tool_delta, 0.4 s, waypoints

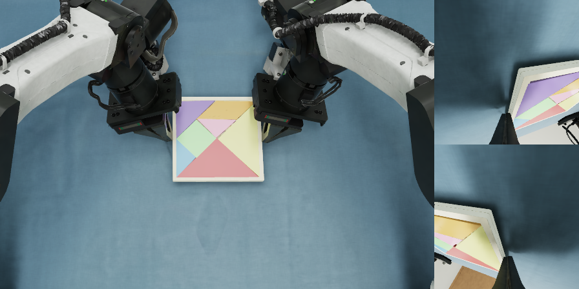R 81 832 274, -32 89 -34, 95 31 -8, 0. L -68 830 275, 34 89 -29, 94 -32 13, 0. Camera 853, 1 96 30, 100 -1 0

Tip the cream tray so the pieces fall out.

R502473482508506499500 L499526480491502507500
